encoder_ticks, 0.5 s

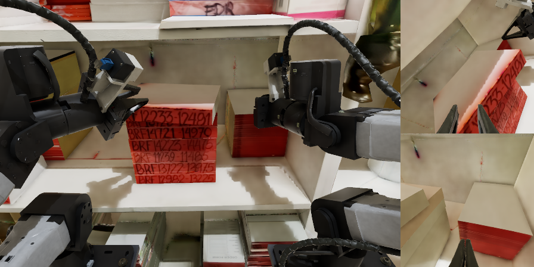R joints 23 35 17 6 9 2, 277 -139 213, 95 24 -21, 24 -97 -1, 3. L joints -2 5 23 -23 36 42, 176 123 271, 78 -62 -7, -52 -58 -63, 25. Camera -244 3 424, 87 0 -49, 0 -100 -1
2314,2445,2238,2118,2151,2074,3,2021,2105,2314,1782,2459,2522,25

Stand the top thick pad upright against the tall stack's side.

2309,2442,2236,2126,2142,2066,4,1529,2154,2336,1818,1834,2742,46
